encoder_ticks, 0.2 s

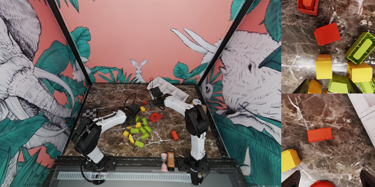R joints 31 117 88 -31 8 7, 442 -63 90, 48 14 -86, 36 -93 6, 91. L joints -39 93 58 -46 -11 -52, 260 136 70, 24 4 -97, 25 -97 2, 57. Camera -113 53 894, 63 0 -77, 1 -100 1
2400,3378,3050,1691,2137,2123,91,1607,3102,2710,1526,1926,1453,57

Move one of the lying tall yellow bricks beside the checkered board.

2403,3498,3247,1542,2099,2102,91,1606,3104,2695,1528,1907,1450,56
